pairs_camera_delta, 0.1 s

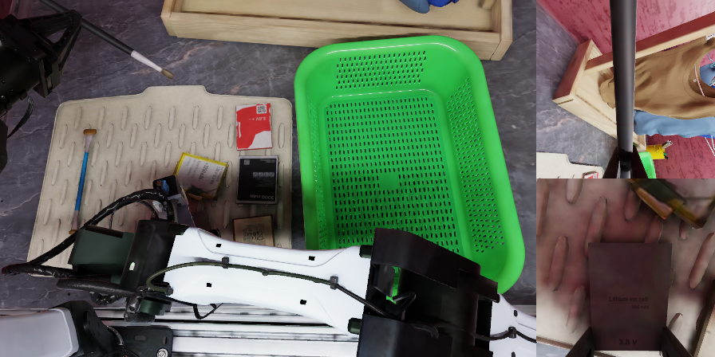R -103 117 698, 3 9 100, 96 -28 0, 55. L -258 -204 629, 54 -73 42, 33 -28 -90, 10. Camera 705, -8 -34 -94

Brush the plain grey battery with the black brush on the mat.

R: position x=+4 y=-22 z=-46 rotation rx=+0.3 ry=+0.2 rz=+0.0 grip=-11 | L: position x=+0 y=+0 z=+0 rotation rx=+0.0 ry=+0.0 rz=-0.1 grip=-10
